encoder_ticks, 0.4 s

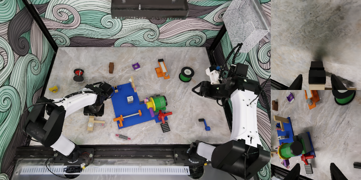R joints -19 73 69 -69 -31 -8, 270 -307 221, 42 41 -81, 0 -89 -45, 50. L joints -29 95 53 -59 -17 -34, 218 234 46, 1 34 -94, 3 -94 -34, 49. Camera -90 0 890, 48 -1 -88, 0 -100 1
1829,2884,2839,1261,1690,1954,50,1714,3126,2650,1382,1854,1664,49

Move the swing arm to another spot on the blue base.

1829,2884,2839,1261,1690,1954,49,1722,3134,2637,1411,1849,1678,50
